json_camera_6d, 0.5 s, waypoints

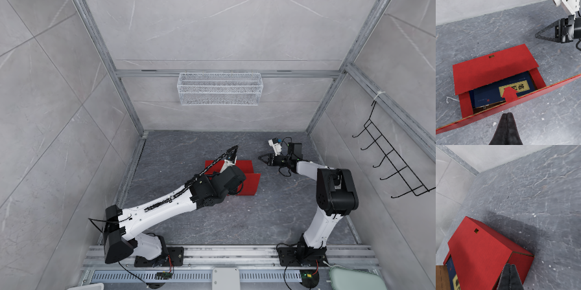R 232 71 963, -79 -8 61, 60 9 79, 0. L 48 129 723, 28 -12 95, 94 25 -24, 0. Camera 889, 1 -64 -77
{"right": {"position": [0.232, 0.071, 0.963], "rotation": [0.119, -0.993, 0.018, 0.602, 0.086, 0.794], "gripper": 0.000}, "left": {"position": [0.048, 0.129, 0.723], "rotation": [0.213, -0.959, -0.187, 0.937, 0.255, -0.240], "gripper": 0.000}}

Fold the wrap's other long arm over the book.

{"right": {"position": [0.232, 0.071, 0.963], "rotation": [0.119, -0.993, 0.017, 0.604, 0.086, 0.793], "gripper": 0.000}, "left": {"position": [0.039, 0.139, 0.725], "rotation": [0.249, -0.936, -0.249, 0.921, 0.308, -0.238], "gripper": 0.000}}
